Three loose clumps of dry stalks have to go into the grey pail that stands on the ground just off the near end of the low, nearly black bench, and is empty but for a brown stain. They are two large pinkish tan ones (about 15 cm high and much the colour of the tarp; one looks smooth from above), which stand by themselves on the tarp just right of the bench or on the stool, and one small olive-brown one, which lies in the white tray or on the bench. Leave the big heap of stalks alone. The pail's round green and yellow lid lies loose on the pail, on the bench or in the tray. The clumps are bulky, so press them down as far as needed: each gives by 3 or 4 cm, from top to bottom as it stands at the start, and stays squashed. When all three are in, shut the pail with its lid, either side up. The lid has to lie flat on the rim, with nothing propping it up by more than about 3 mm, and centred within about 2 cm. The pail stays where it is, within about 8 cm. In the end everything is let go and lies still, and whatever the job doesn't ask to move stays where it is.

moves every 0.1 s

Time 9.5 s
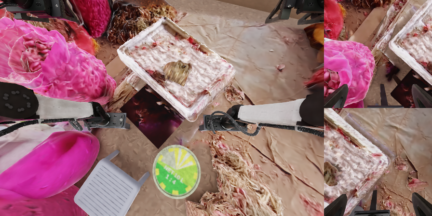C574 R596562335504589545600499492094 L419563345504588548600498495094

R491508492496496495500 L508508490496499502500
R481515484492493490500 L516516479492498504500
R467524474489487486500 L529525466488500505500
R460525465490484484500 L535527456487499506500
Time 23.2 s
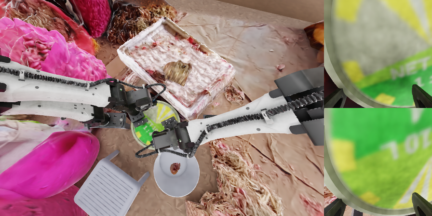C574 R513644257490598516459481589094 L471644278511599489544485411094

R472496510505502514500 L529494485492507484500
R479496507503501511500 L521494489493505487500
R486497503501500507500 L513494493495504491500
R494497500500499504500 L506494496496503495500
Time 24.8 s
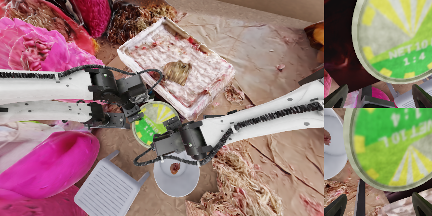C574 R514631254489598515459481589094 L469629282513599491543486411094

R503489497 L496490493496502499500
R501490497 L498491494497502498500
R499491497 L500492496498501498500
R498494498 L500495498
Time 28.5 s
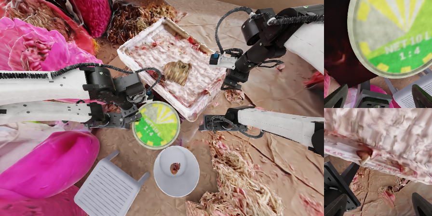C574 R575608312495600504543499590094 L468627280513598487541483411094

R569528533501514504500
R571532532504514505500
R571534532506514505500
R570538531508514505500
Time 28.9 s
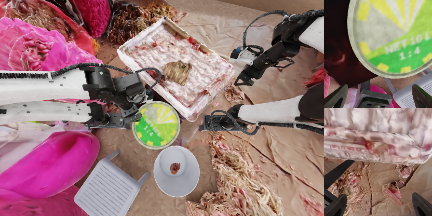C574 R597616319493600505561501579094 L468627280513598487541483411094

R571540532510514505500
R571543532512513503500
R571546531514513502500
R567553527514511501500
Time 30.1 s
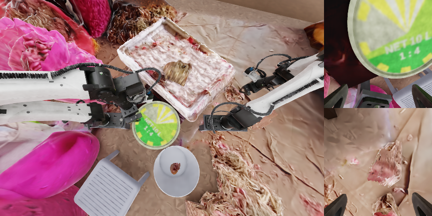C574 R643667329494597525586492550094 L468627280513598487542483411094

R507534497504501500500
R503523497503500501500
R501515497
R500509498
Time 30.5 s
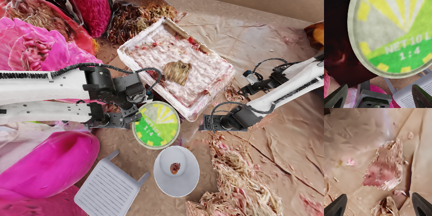C574 R644672329495596527586491550094 L468627280513598487542483411094

R499508497
R497509496
R496509495
R496509495
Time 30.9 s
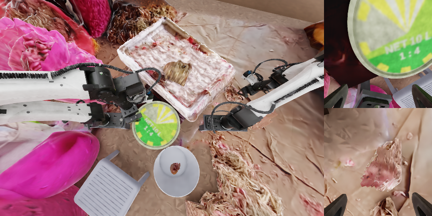C574 R645673329494596528586491549094 L468627280513598487542483411094

R496506496
R497503498
R497501499
R497501498
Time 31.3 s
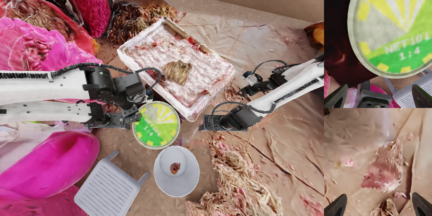C574 R645674329494596529586491550094 L468627280513598487542483411094

R497501497
R497501497
R497501497
R497501498
R498501498
R499501498
R499500499
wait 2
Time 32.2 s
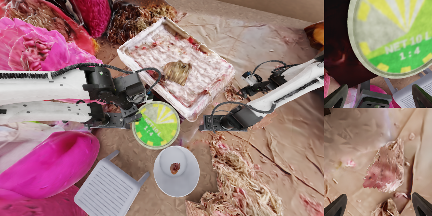C574 R644674328493596529586491550094 L468627280513598487542483411094

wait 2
R509508503503501495500
R517517506506502490500
R514528504505503490500
R510534501504503492500
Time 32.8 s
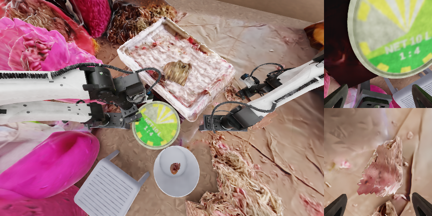C574 R645679328497595531586486549094 L468627280513598487542483411094

R509532505503502494500
R512528509502502494500
R514522513502502495500
R518518518502502495500
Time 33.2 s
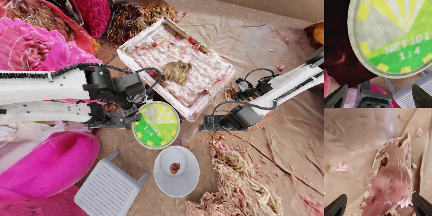C574 R644690327498595532586486549094 L468627280513598487542483411094

R520515519502503495500
R519514519502502495500
R517508517502502494500
R516503517502501494500
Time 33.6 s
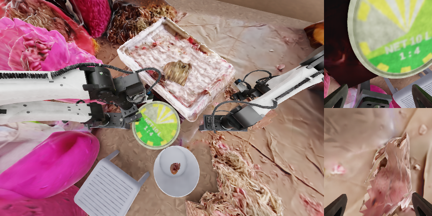C574 R645695328497595531587487547094 L468627280513598487542483411094

R516499516502501493500
R515499516502501493500
R515499515502501494500
R514499515502501494500
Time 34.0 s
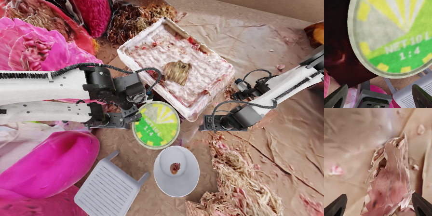C574 R646695329498595532587486547094 L468627280513598487542483411094

R513499513502500494500
R509500510502500495500
R506500506501500497500
R502501503
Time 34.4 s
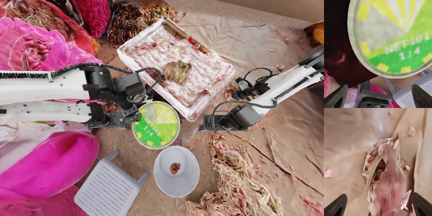C574 R649694332504594534586480546094 L468627280513598487542483411094

hold
R497501499
R496500497
R498499496
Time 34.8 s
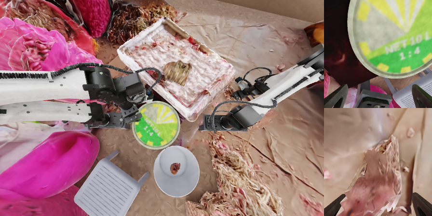C574 R649695333504594534586479547094 L468627280513598487542483411094

R498499496
R498499496
R499499496
R499499497
R499499498
R498499498
R498499498
R498499498
R498499499
hold
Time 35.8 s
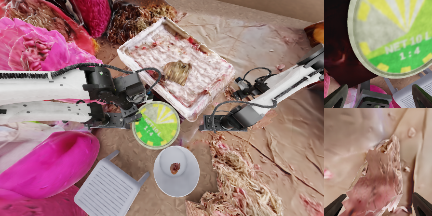C574 R649695333503594534586480547094 L468627280513598487542483411094

hold
hold
R500498500500500500492
R500498500500500500492
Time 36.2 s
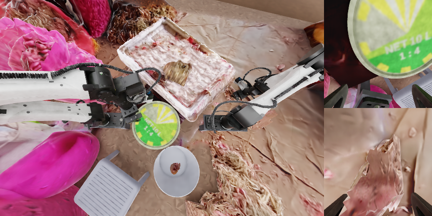C574 R649695333503594533586481547089 L468627280513598487542483411094

R500498500500500500484
R501498500500500500484
R501498501501500500484
R502498501501500499484
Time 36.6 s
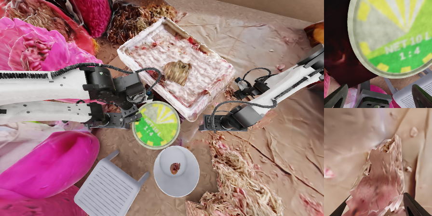C574 R648695332502594533586481547066 L468627280513598487542483411094

R502498501501500499484
R502498502501500499484
R502498502501500499484
R502499501501500499484
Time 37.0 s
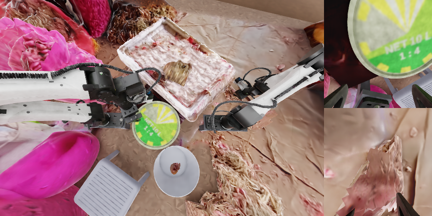C574 R648695332503594533586481547049 L468627280513598487542483411094

R502499501501500499484
R502499501501500499484
R502500502500500500484
R502499503501500500484
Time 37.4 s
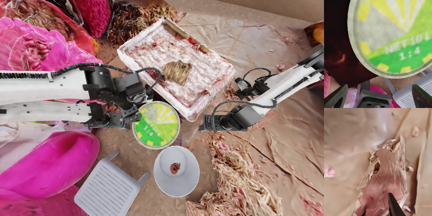C574 R647695332502595533586482547025 L468627280513598487542483411094

R504499503501500499484
R504499503501500499486
R504499503501500499487
R504499503501500499488
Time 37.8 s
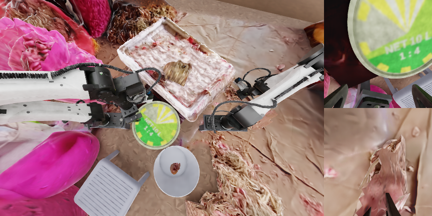C574 R647695332502595532586482547017 L468627280513598487542483411094

R504499503501500499489
R504499503501500499493
R503499503501500499493
R500505499499500500493
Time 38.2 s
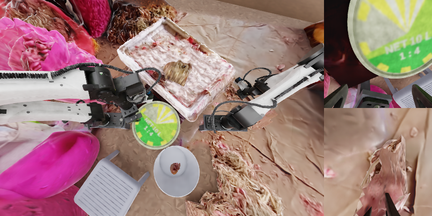C574 R648695332502594533586482547016 L468627280513598487542483411094

R496511495498500501490
R493522492496500502490
R490533488495500503490
R485543483493501504490
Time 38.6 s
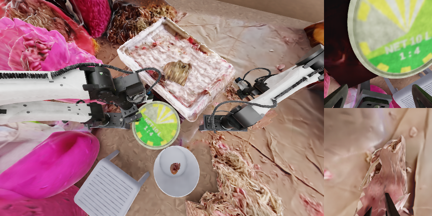C574 R649697333502594533586481547016 L468627280513598487542483411094

R481548479492501505490
R481540479492501504490
R482536479492501504490
R482535479492501504490
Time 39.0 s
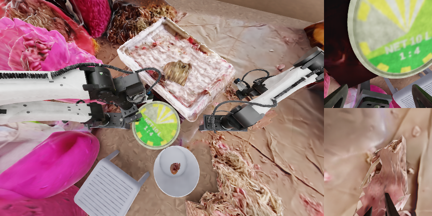C574 R649699333502594534586482547015 L468627280513598487542483411094

R482535479492501504490
R482534479491501504490
R482534479491501503490
R483534479491501503490
R483534479491501503490
R491516489496501502540
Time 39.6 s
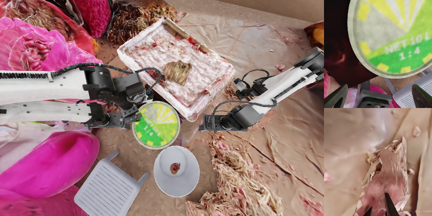C574 R649699333501594534586482547020 L468627280513598487542483411094

R500498499500500500540
R500494497499500501540
R498490494497499503540
R498481491496498505535
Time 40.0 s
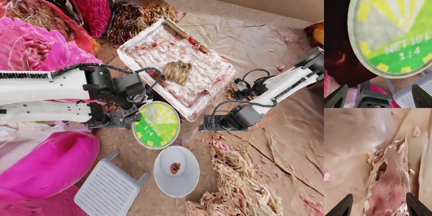C574 R649698333500594534587483547085 L468627280513598487542483411094

R499473489495497505516
R499472488494497506500
R494476488494496507500
R488488488494496507500
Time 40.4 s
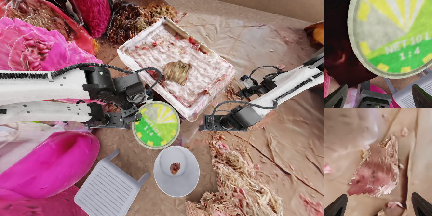C574 R653689333500594533586483548093 L468627280513598487542483411094

R484497487494497507500
R484501489495497507500
R486501490496498506500
R488501492496498504500
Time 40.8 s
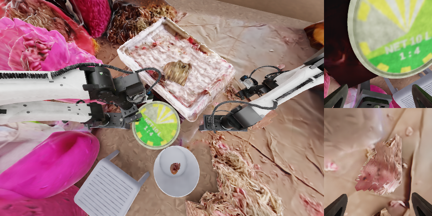C574 R652688331497595531586487549093 L468627280513598487542483411094

R490500493497498504500
R491500494497498503500
R493500496498499502500
R496499498
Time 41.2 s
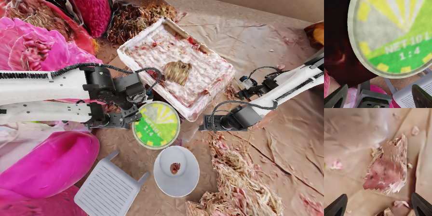C574 R650689330494596529586490550093 L468627280513598487542483411094

R498499499
hold
R498501499
R497502499
R497502499
R497502498
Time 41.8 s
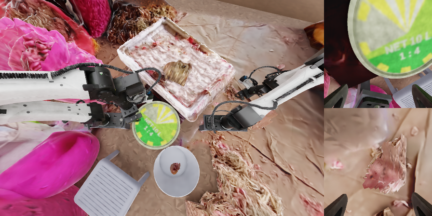C574 R650688330494595529586490550093 L468627280513598487542483411094

R498502498
R500501499
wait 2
R511508508504501493500
R521516515508503487500
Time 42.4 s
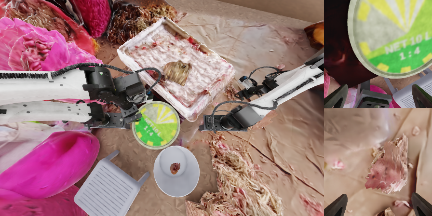C574 R650688330495595530586489550093 L468627280513598487542483411094

R518528515509503486500
R510540510507504487500
R500547506503504492500
R498546507501503495500
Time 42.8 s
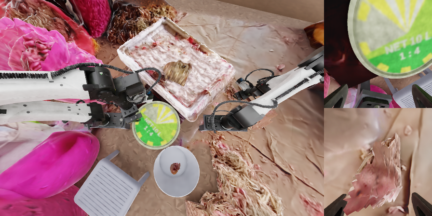C574 R652697332504593535585478548093 L468627280513598487542483411094

R506538513501503495500
R514532517502503495500
R516526517502503495500
R511525512501502496500
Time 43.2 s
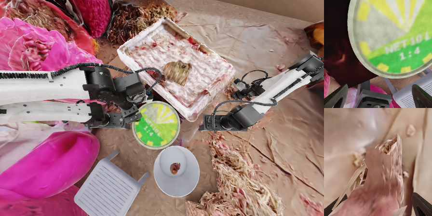C574 R654705337507593537585475547093 L468627280513598487542483411094

R506520507500502497500
R503517503
R502514501
R502513501
R502513501
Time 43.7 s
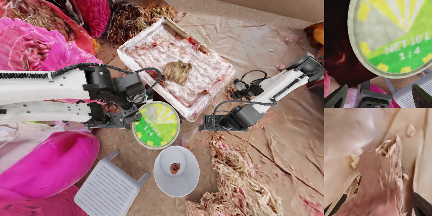C574 R655706337507593537585475547093 L468627280513598487542483411094

R502513501
R501511501
R501505501
R501502501
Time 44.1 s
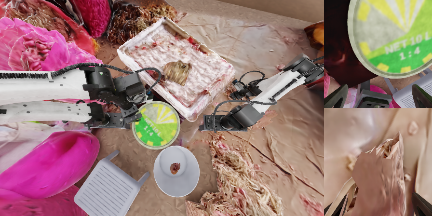C574 R655709338509593536585473546093 L468627280513598487542483411094

hold
hold
R500500500500500501492
R500500500500500501492
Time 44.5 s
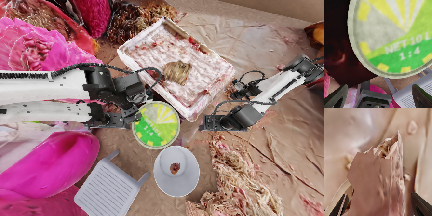C574 R656709338510593537585473545088 L468627280513598487542483411094

R499500499500500501484
R498501498500500501484
R498500498500500501484
R499500499500500501484
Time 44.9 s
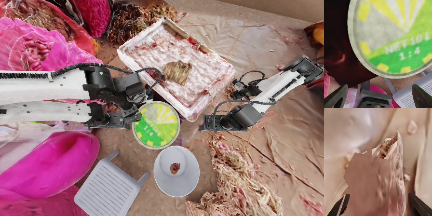C574 R656709338510593536585473545083 L468627280513598487542483411094

R499500499500500501492
R499500499500500501492
R498500499500500501492
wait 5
R498491499
R498482498499500501490
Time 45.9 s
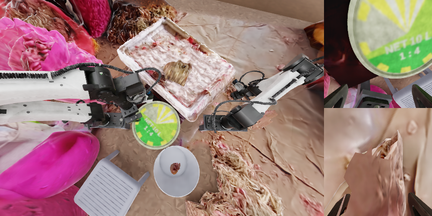C574 R656709338510593536585473545083 L468627280513598487542483411094

R497467497499500502490
R497452497498500502490
R502432500498500501490
R507418504498500498490
